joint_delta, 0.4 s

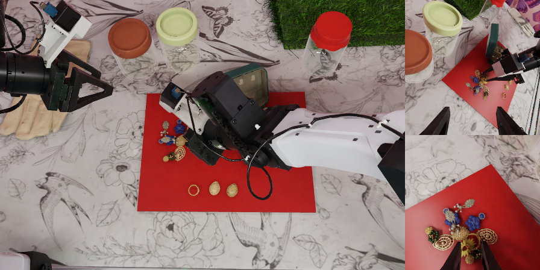R joints 49 112 60 2 -5 -7, 291 68 40, 34 56 -76, 86 -51 0, 25. L joints 6 90 66 -52 50 43, 323 211 174, 24 -75 -62, -74 -55 38, 55. Camera -1 4 720, 39 6 -92, 2 -100 -6

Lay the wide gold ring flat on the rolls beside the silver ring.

R498511508500500499501 L500500500500500500501
